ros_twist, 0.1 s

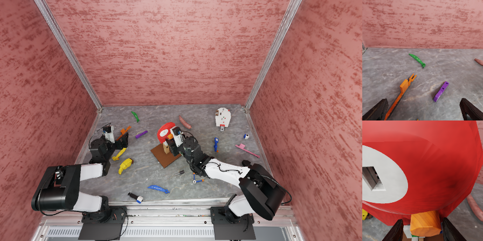R 320 -9 207, 75 62 -24, 64 -77 0, 45. L 385 298 142, 96 -13 -24, -11 -99 9, 90. Camera -124 -60 889, 64 0 -77, 0 -100 0

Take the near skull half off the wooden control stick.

right_twist: {linear: {x: -0.001, y: -0.004, z: -0.002}, angular: {x: 0.00, y: 0.00, z: 0.00}}
right_gripper: {position: 0.044}
left_twist: {linear: {x: 0.000, y: 0.000, z: 0.000}, angular: {x: 0.00, y: 0.00, z: 0.00}}
left_gripper: {position: 0.090}
